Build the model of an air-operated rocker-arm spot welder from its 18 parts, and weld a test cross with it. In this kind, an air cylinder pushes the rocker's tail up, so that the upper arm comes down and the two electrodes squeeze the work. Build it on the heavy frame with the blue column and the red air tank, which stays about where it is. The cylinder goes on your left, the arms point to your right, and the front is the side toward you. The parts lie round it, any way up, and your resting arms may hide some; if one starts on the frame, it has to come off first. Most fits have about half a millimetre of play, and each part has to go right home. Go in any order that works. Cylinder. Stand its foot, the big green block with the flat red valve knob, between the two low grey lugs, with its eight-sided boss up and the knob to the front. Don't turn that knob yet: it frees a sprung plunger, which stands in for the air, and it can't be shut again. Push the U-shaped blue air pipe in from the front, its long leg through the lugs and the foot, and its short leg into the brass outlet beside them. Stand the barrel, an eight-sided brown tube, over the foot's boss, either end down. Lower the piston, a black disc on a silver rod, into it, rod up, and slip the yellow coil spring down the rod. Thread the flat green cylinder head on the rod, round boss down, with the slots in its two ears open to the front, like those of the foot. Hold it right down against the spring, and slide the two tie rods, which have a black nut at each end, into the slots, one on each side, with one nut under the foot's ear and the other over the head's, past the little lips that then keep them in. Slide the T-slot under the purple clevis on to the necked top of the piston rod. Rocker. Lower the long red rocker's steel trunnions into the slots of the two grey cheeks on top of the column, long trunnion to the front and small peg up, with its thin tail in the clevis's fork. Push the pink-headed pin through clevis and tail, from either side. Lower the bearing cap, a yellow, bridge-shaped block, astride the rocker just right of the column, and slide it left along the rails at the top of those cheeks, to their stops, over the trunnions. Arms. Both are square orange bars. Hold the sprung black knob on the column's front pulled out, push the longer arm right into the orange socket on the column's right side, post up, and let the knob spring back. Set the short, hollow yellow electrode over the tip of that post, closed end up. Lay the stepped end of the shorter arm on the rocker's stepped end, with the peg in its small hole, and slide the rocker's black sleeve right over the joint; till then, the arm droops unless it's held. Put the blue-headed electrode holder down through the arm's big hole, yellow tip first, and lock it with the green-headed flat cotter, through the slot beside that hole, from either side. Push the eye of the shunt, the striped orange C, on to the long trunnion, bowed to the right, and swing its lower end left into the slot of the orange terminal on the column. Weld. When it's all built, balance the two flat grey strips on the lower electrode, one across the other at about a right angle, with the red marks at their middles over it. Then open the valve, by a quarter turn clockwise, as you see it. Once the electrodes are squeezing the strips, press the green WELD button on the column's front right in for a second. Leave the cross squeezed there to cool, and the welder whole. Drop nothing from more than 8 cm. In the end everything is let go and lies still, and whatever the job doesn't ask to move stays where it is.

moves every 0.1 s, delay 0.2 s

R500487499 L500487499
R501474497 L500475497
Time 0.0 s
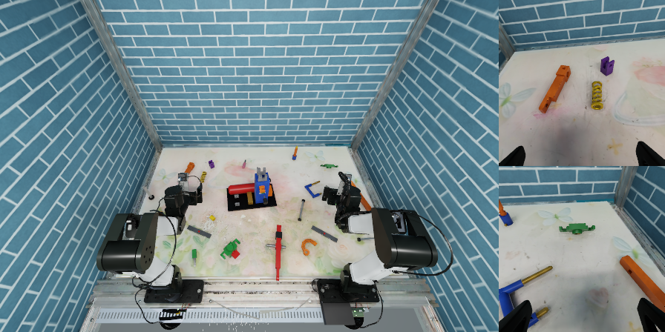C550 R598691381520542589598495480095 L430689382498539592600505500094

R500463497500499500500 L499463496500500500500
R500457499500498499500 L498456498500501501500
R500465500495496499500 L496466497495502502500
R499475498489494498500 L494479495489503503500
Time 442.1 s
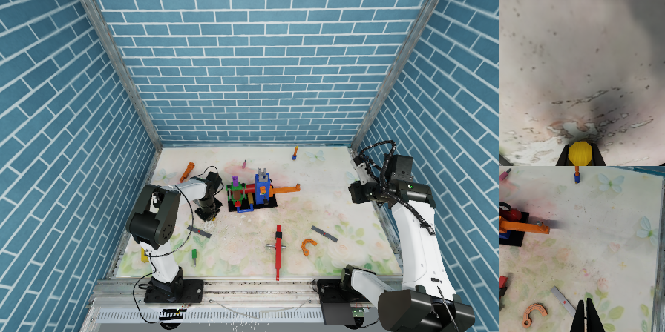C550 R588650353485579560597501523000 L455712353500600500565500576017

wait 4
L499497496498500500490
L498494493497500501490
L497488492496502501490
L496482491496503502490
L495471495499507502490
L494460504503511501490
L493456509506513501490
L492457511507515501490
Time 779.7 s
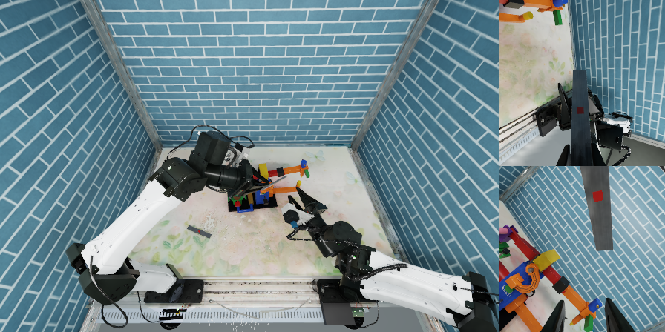C550 R535636342458493591560423522034 L510616334584551517552415496017

R528516513470504507500
R529517506471505508500
R530517502471506509500
R530517497472506510500
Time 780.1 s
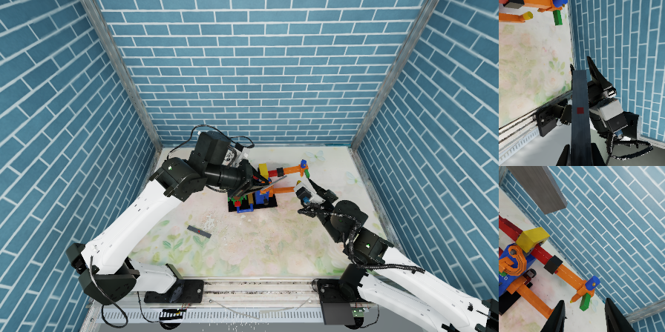C550 R547636351468514594570436533034 L510616334585551517552415496017

R530516494472507510500
R527518492473507510500
R525518491473507509500
R524519492473507508500 L506504509505499505490
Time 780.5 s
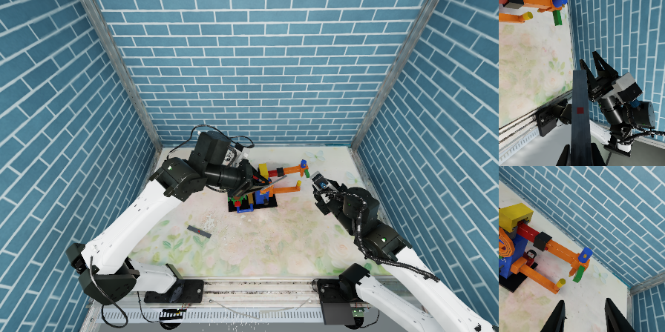C550 R558637351476530592578450537034 L510616334585551517552415496017

R523522494472506507500 L513509518511497510490
R522524495472505507500 L520511523513497513490
R521524494473504507500 L525516524513498515490
R519521493474504509500 L525519524511498515490
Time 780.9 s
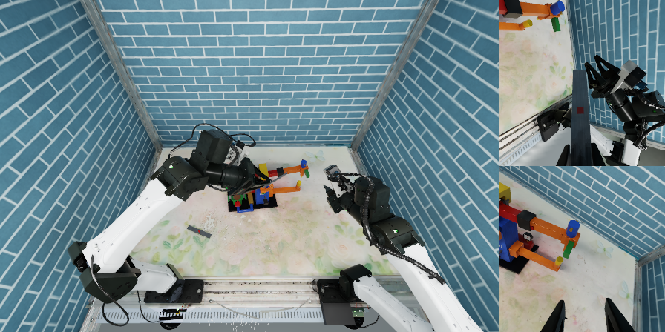C550 R568640352483548586586464537034 L512615336583552521554416491017

R518519493475504510500 L523518522511499515490
R515516492477504512500 L528519520512500515490
R513514490480503512500 L533521519514500516490
R508512489482502512500 L533523517513500516490
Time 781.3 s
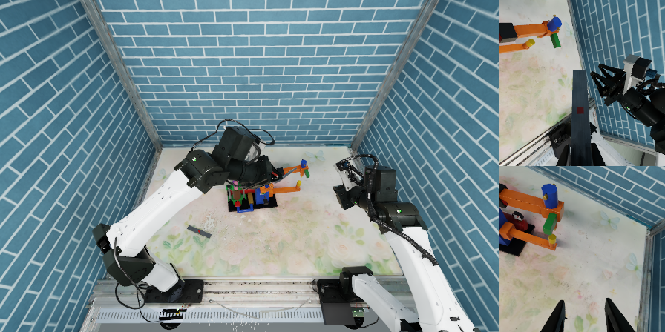C550 R578647354488568573592481534034 L522618342577558528563425480017

R512505492486504511500 L534525516513500516490
R517502497489506510500 L534525516514500516490
R519502499490508509500 L532524514514500516490
R510502497493504507500 L534524512515500514490
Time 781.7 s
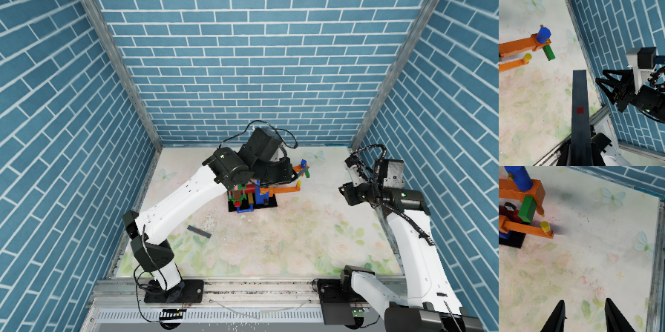C550 R584649354487575565596492528034 L533622345572561532569435470017

R499501495495500505500 L535524512516500513490
R494500493496498504500 L535522513516500512490
R494500494496498503500 L537523516518499510490
R495499494496498503500 L537526519518497509490
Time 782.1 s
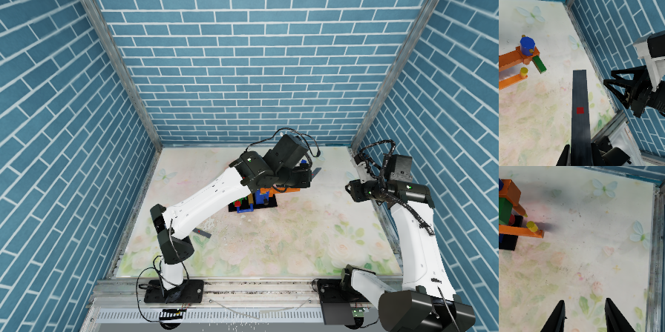C550 R589650355488577563597497522034 L545627347567564539574447459017

R495499495497498503500 L533527519518496509490
R496501495497499503500 L529530524517495508490
R497502496498499502500 L524533529517494507490
R499502497 L517529528515493505490
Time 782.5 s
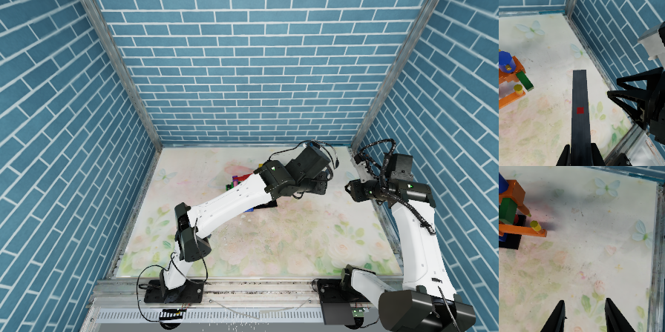C550 R588649354486578561597499523034 L556634349562562548578460452017

R500500499 L512536528513492506490
L509542528512492508490
L507546528512492509490
L504548527511492509490
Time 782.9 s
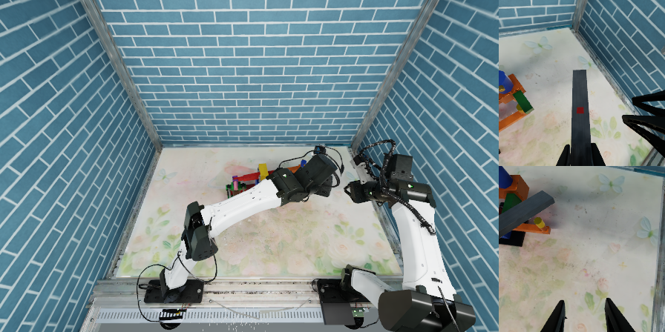C550 R588650353485579560597501524034 L561641356558557558581468451017

L501545526511492508490
L499541525511492508490
L498537523511492507490
L497536522510492507490
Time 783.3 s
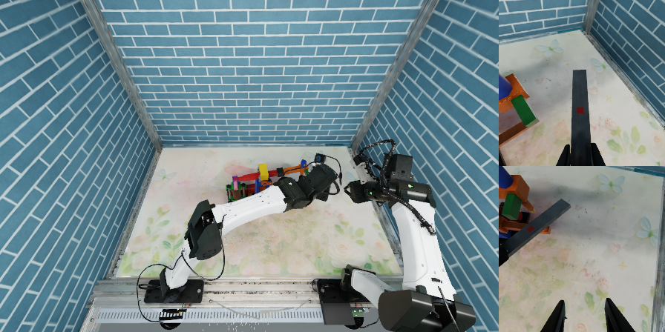C550 R588650353485579560597501524034 L563652361551556565585478452017

L495537520509492508490
L493538520509492508490
L490538519508492508490
L488538518508492508490
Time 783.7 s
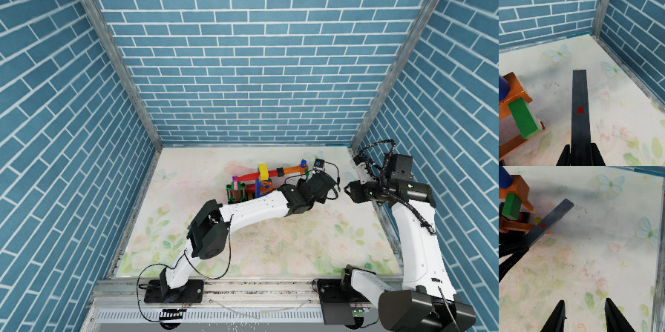C550 R588650353485579560597501524034 L563659365546551572588485454017

L487535517507492508490
L486532516506493507490
L486530515504494507490
L485529514503495506490
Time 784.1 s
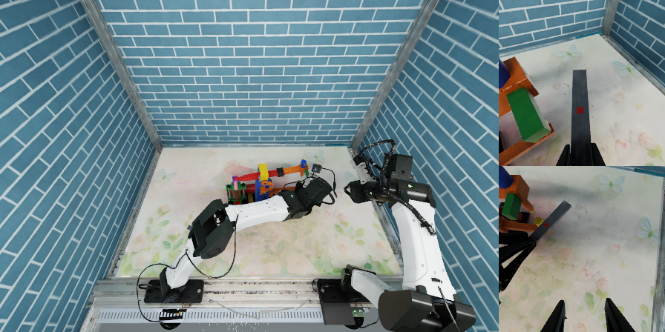C550 R588650353485579560597501524034 L561666368542549577590492457017

L483526513502497505490
L481524512501498505490
L484517509501498504490
L486506508501498503490
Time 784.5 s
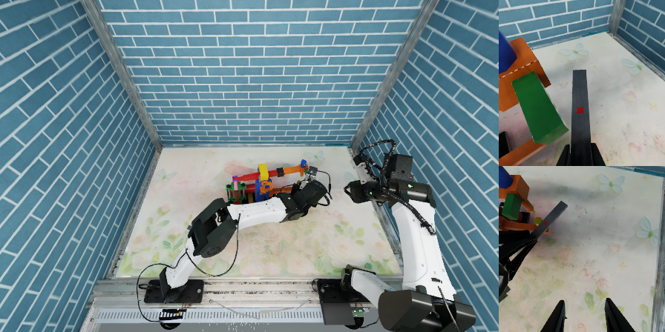C550 R588650353485579560597501524034 L557674371538549579591496458017

L488499506
L487499505
L485498505500497501490
L485495505501497501490
